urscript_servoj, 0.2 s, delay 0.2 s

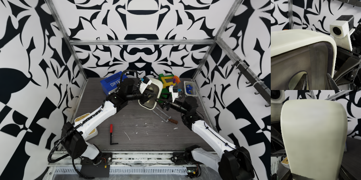R joints 16 63 36 26 -43 20, 300 -98 298, 52 86 -1, 80 -49 -34, 69. L joints -40 86 76 -8 32 -4, 301 -57 335, 29 -92 -26, -91 -36 23, 31. Camera -115 53 894, 62 -1 -78, 0 -100 0
servoj([0.2788, 1.0975, 0.6295, 0.4478, -0.7450, 0.3480]) # right
rq_move(71) # right
servoj([-0.7023, 1.4965, 1.3324, -0.1383, 0.5540, -0.0767]) # left
rq_move(171) # left

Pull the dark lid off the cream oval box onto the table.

servoj([0.2773, 1.0987, 0.6307, 0.4475, -0.7558, 0.3464]) # right
rq_move(179) # right
servoj([-0.6952, 1.4955, 1.3322, -0.1376, 0.5629, -0.0778]) # left
rq_move(255) # left
